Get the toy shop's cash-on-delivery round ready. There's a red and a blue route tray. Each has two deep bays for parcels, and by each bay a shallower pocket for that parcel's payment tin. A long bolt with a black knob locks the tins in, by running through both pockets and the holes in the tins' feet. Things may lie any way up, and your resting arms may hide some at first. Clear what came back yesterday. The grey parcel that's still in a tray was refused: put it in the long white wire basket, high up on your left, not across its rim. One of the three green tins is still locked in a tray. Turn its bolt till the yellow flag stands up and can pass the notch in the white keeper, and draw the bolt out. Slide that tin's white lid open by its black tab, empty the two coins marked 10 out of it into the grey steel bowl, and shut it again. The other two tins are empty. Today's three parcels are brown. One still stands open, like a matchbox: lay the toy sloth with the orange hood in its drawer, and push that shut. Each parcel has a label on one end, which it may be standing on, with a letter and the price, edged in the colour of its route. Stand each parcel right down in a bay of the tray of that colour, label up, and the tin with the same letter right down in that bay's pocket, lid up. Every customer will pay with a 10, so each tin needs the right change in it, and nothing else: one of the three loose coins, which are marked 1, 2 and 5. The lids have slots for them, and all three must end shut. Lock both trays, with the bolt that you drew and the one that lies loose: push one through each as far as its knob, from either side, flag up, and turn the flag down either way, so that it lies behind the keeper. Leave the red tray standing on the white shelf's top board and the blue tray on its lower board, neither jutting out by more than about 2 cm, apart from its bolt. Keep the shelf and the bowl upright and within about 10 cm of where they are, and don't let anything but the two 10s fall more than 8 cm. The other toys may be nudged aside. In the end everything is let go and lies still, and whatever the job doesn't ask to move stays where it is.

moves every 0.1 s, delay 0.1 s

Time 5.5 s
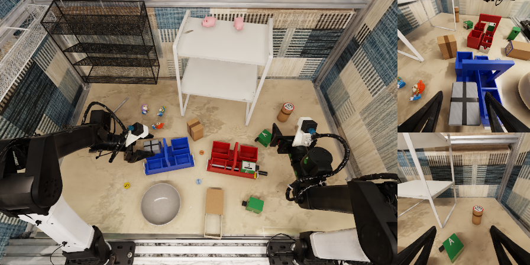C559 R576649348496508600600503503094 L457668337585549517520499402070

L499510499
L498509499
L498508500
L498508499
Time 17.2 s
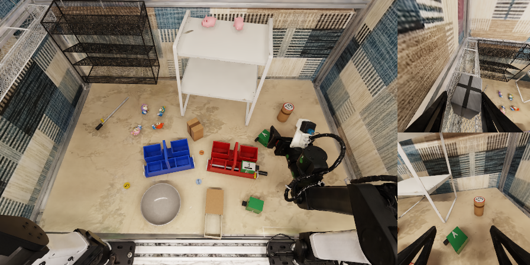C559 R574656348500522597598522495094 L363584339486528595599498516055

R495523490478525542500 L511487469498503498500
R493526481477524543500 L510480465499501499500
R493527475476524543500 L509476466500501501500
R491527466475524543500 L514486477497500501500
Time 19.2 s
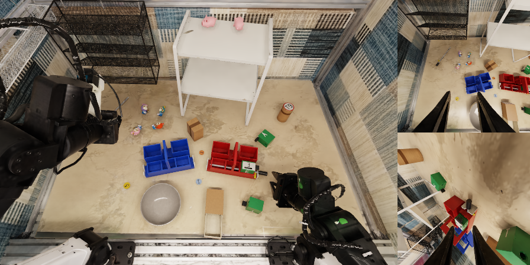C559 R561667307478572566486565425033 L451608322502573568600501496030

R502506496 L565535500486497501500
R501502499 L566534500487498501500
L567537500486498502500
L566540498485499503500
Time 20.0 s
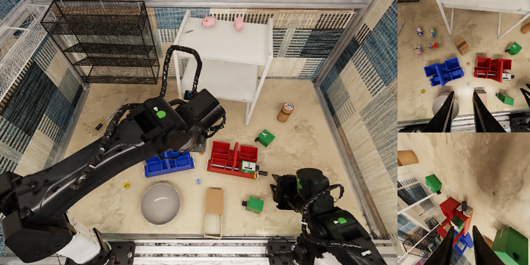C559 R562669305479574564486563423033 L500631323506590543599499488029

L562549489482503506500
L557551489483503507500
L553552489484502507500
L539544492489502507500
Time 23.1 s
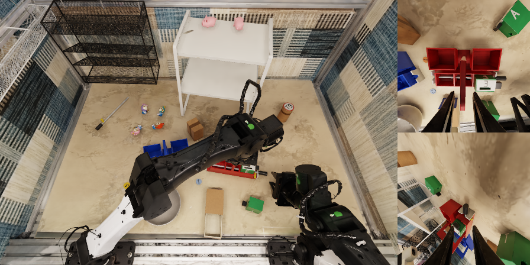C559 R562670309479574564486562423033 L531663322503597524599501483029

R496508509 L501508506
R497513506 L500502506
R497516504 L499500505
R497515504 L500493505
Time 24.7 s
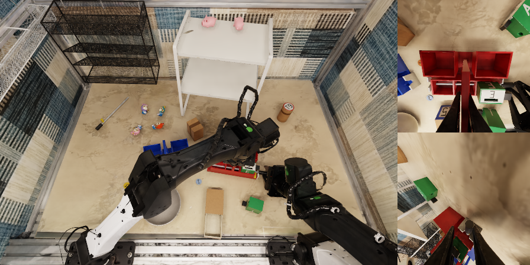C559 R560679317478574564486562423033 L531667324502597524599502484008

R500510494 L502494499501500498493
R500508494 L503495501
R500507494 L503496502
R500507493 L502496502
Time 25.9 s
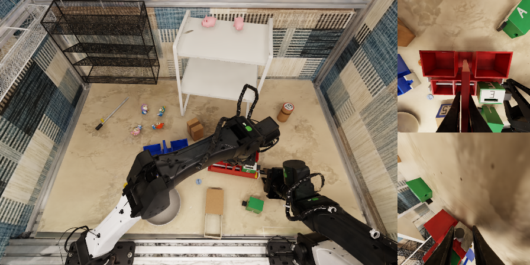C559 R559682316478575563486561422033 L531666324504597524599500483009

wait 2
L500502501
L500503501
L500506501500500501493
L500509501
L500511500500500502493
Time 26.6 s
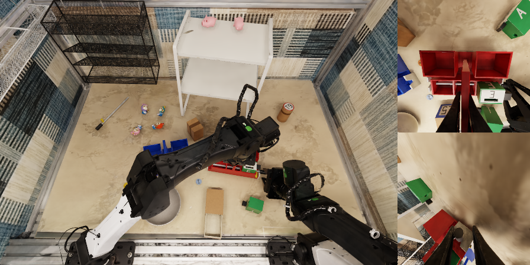C559 R559682316478575563486561422033 L531666324505597524599499483009

L499512500
L499510500
L498510500
L498508501
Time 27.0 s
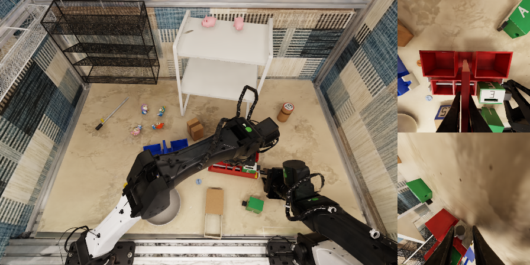C559 R559682316478575563486561422033 L531667324504597524599500483009

L498507501
L498507501
L499507500
L499506500
L498506501
L499506501
L499506500
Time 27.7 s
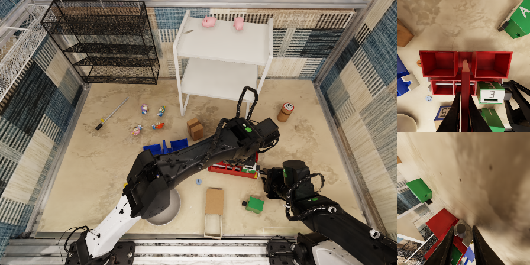C559 R559682316478575563486561422033 L531667324504597525599500484009

L499506500
L499505500
L499505499
L499505499
L499505499
L499505499
L499505499
L499505499
L499504499
L499504499
L500504499
L500504499
L499504499
L499504499
L499504499
R501500501 L500504499
R502500503 L499504499
R502500503 L499504499
R501499502 L499504499
R501499503 L500504499
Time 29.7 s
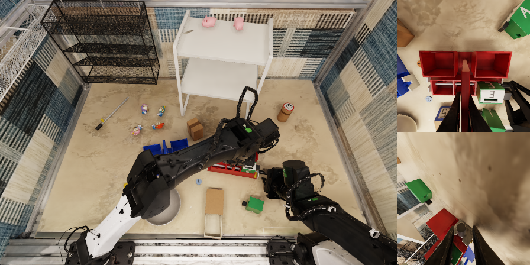C559 R560682316479575563486561422033 L531667324504597525599500484009

R500499503 L499504499
R500499503500499500474 L499503499
R500499503500499500474 L499503499
R500498503500499500488 L500503499
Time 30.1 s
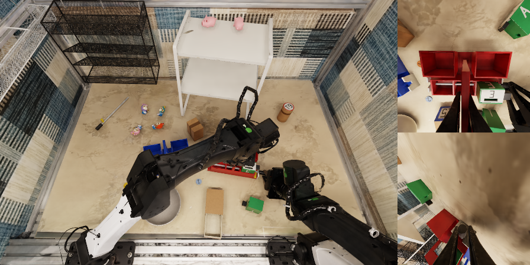C559 R560682316479575563486562423014 L531667324504597525599500483009

R499500500499499500494 L500503499
R499500500499499500494 L499503499
R499500500499499500494 L499503500
R499503494494499500490 L499503499
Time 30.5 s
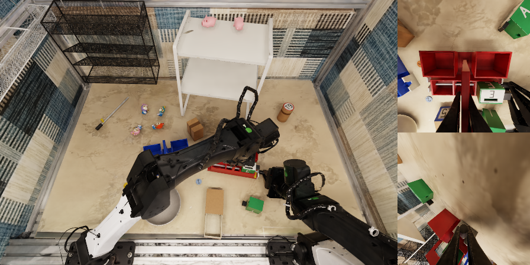C559 R560682316478575563486561422013 L531667324504597525599500483009

R498507489489498501490 L500503499
R499507486483498502490 L500503499
R499508484477498503490 L499503499
R500507484474498504490 L499503500
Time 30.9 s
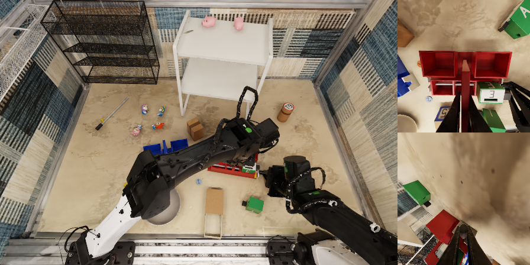C559 R560682316478581554486552416013 L531667324504597525599500483009

R500506483473497504490 L499503499
R501504483473497504490 L500503499
R501503483473498504490 L500503499
R502502483472498504490 L500503499
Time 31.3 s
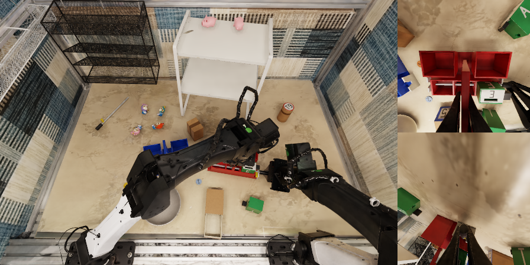C559 R561682316474591533484530406013 L531667324504597525599500483009

R503501483473498504490 L499503499
R505500483473499504490 L499503499
R505498483473499504490 L499503499
R506497483473499503490 L498503499
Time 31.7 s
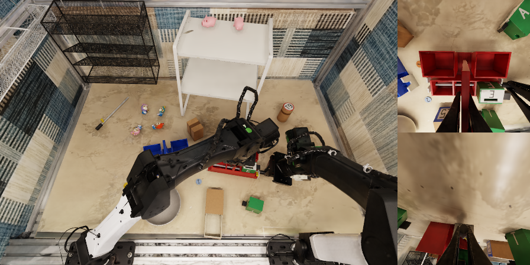C559 R561682316469594511484506401013 L532667325505597526599499484009

R506496483473499503490 L498503499
R507495483472500503490 L497503498498501503493
R508494483472500503490 L497502497498501503493
R508493482471500503490 L496503497498502503493
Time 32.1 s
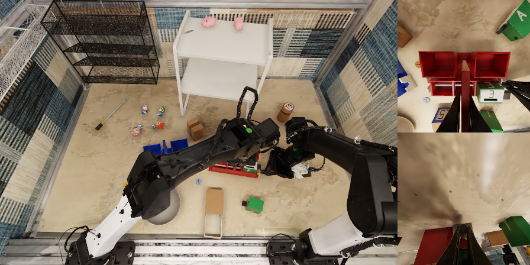C559 R562682317465593488486482403013 L533667325505596526599499485009

R507492481471501503490 L494503496498502503493
R506491482470501503490 L494503496498502504493
R507490482470501502490 L494503495498502504493
R507490483470501502490 L493503495498502504493
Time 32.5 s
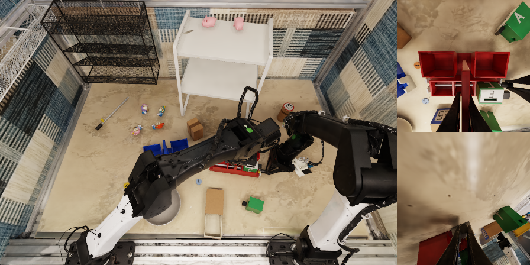C559 R563682317461586466487459410013 L533667325506596526599498485009

R505490483470501502490 L493503496498502504493
R503491486472501502490 L493503496498502504493
R502492488474501502490 L493503495498502504493
R502494490480502501490 L494502496498502503493
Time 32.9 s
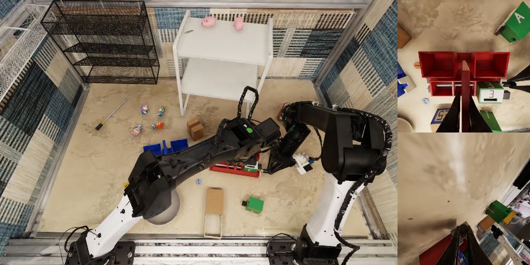C559 R564682317460576449490441420013 L533667325506596526599498485009

R502496492485502500490 L494502496498502503493
R502498494490502499490 L494502496498502503493
R502498494492502499490 L495502496498502503493
R502498494493502499490 L495503496498502503493
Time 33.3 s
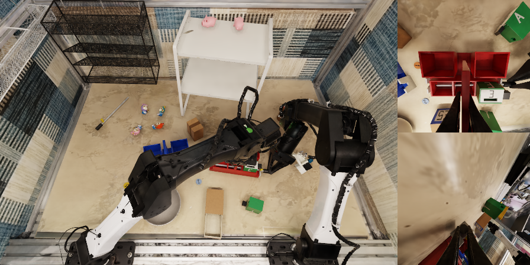C559 R564682317459570442491433426013 L533667325506596526599498485009

R502498494494502499490 L494502496498502503493
R502498494495502499490 L495502496498502503493
R502498494495502498490 L495502496498502503493
R502498494495502498490 L495502495498502503493
R502498494495502498490 L495502496498502503493
R501499494495502498490 L494502496498502503493
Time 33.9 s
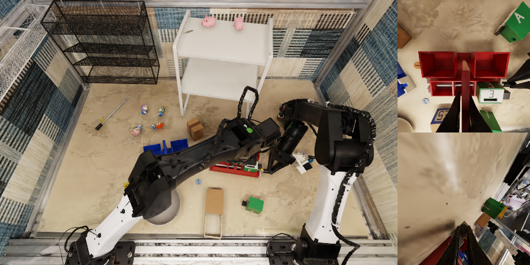C559 R565682317458569441490432427013 L533667325506596526599498485009

R500499495496501499490 L494503496498502503493
R500499495496500499490 L495502496498502503493
R499499496497500499490 L495502495498502503493
R499498496 L495502496498502503493
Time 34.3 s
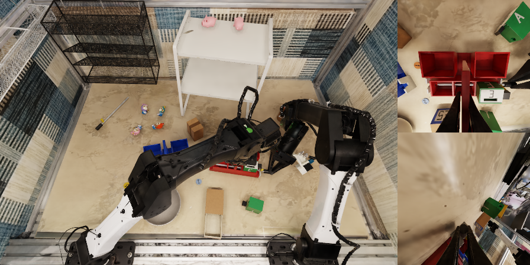C559 R565682317458568440489431428013 L533667325506596526599498485009

R499498496 L495503496498502503493
R499499497 L494502496498502503493
R499499497 L495502496498502503493
R499499498 L495502496498502503493
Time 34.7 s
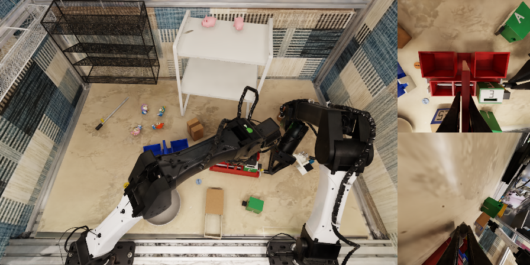C559 R565681316458568440488430429013 L533667325506596526599498485009

R499500498 L495502495498502503493
L495503495498502503493
L495502496498502503493
L494502496498502503493
L494502496498502503493
L495502496498502503493
L495502496498502503493
L495502495498502503493
L495503496498502503493
R506503501505499499490 L495502496498502503493
R511506503510498499490 L494502496498502503493
R521506504518497497490 L495502496498502503493
R531506505525495495490 L495502496498501503493
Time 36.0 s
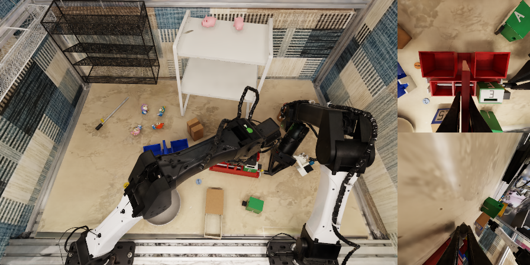C559 R565682315456568442488431428013 L533667325506596526599499484009

R541505506529495494490 L495502496498500503493
R547504506531494492490 L494502497498499502493
R548503507532493491490 L494502497498499502493
R547502509533492491490 L494502497498498502493
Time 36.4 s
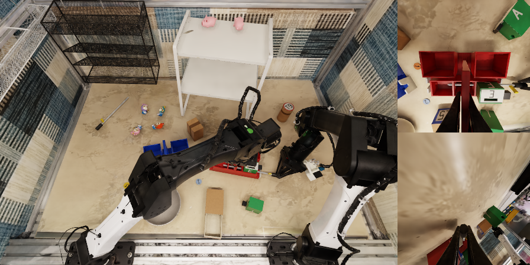C559 R574682313457581461484451414013 L533667325506596526598499481009

R547500509533492491490 L494502497498498502493
R546499511534492491490 L494502497498498502493
R543497511534491491490 L494502497498498502493
R543496510533491491490 L494502497498498502493
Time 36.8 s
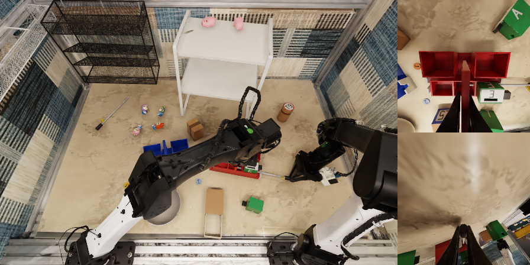C559 R586683310462591483481474405013 L533667325506596526598499481009

R541495506528492492490 L494502497498498502493
R539495504523492493490 L494502497498498502493
R539494504517491494490 L494502497498498502493
R537494505512491495490 L494502497498498502493
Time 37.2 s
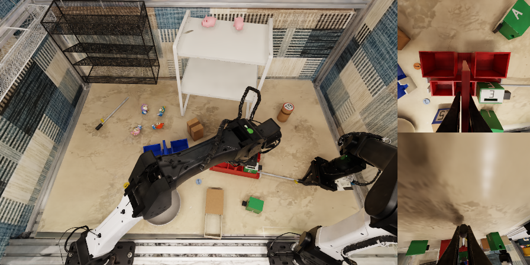C559 R596683308465594498479490403013 L533667325506596526598499481009

R528494507510491495490 L494502497498498502493
R526495509508491495490 L494502497498498502493
R524496509507493496490 L494502497498498502493
R525497508506494496490 L494502497498498502493
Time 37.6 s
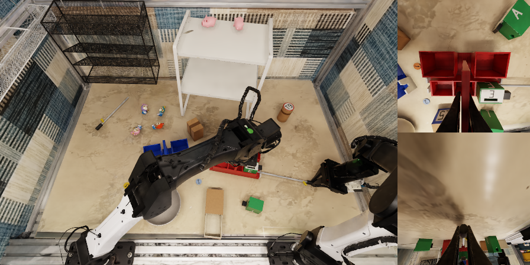C559 R603683307466594502480495402013 L533667325506596526598499481009

R523496508506494496490 L494502497498498502493
R520497510506495495490 L494502497498498502493
R518499512507495494490 L494502497498498502493
R518500513507496494490 L494502497498498502493
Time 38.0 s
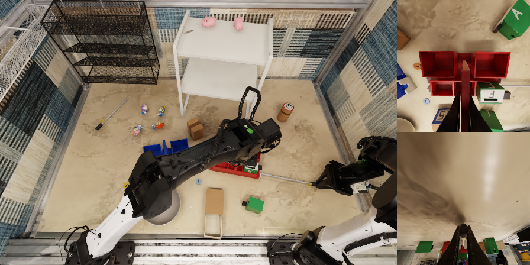C559 R606684306466594501481494402013 L533667325506596526598499481009

R519501515508497494490 L494502497498498502493
R517502515508498495490 L494502497498498502493
R516502515508497495490 L494502497498498502493
R514500515508497495490 L494502497498498502493
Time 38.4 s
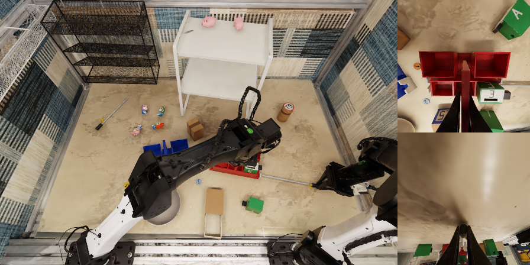C559 R607685305466594500481493402013 L533667325506596526598499481009

R514498515508497495490 L494502497498498502493
R513498515508497495490 L494502497498498502493
R513498515508497495490 L494502497498498502493
R513498514508497495490 L494502497498498502493
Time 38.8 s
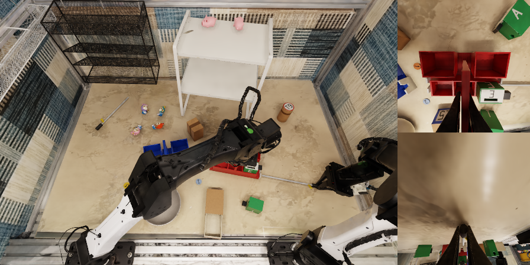C559 R607685305466594500481493402013 L533667325506596526598499481009

R513498514508497495490 L494502497498498502493
R513498514507498495490 L494502497498498502493
R511498513506499495490 L494502497498498502493
R506498508504499497490 L494502497498498502493
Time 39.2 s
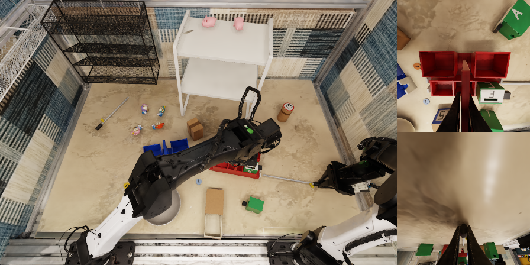C559 R610685307469595503483498401013 L533667325506596526598499481009

R501498502 L494502497498498502493
R499498500 L494502497498498502493
R499498500 L494502497498498502493
R499498500 L494502497498498502493
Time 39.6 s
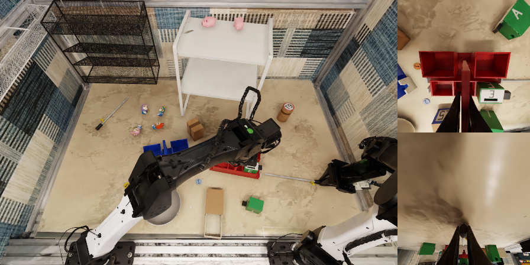C559 R611685309471595505484500401013 L533667325506596526598499481009

L494502497498498502493
L494502497498498502493
L494502497498498502493
L494502497498498502493
R498499499 L494502497498498502493
R498499498 L494502497498498502493
R498499497 L494502497498498502493
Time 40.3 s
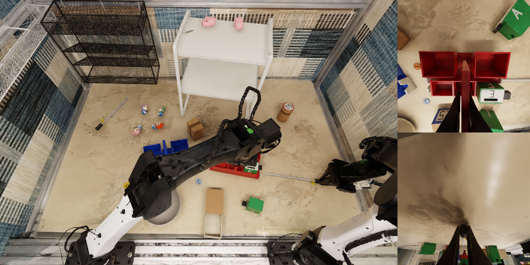C559 R611685309471596506484502401013 L533667325506596526598499481009

R498499497 L494502497498498502493
R498500497 L494502497498498502493
R498500497 L494502497498498502493
R498500497 L494502497498498502493
R498500498 L494502497498498502493
R498500498 L494502497498498502493
L494503497498498502493
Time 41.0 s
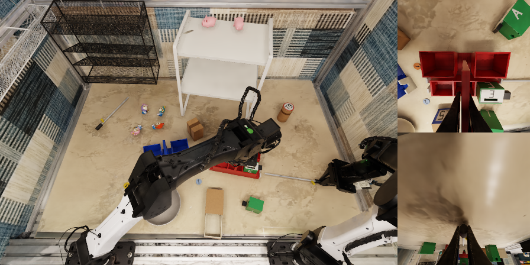C559 R611685309471595506484501401013 L533667325506596526598499481009

L494502497498498502493
L494502497498498502493
R500501500500500500517 L496502498499499501493
R500501500500500500517 L499501500499500500493
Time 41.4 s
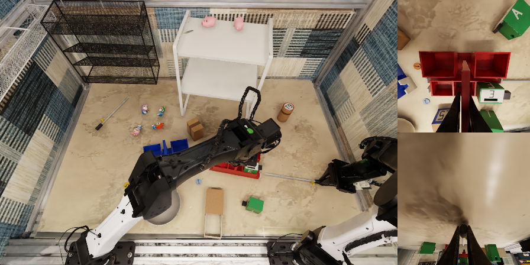C559 R611685309471595505484501401014 L533667325506596526598499481009

R498496496498500501513
R497491493497500503500 L500501500
R501478493497500503500
R507467495
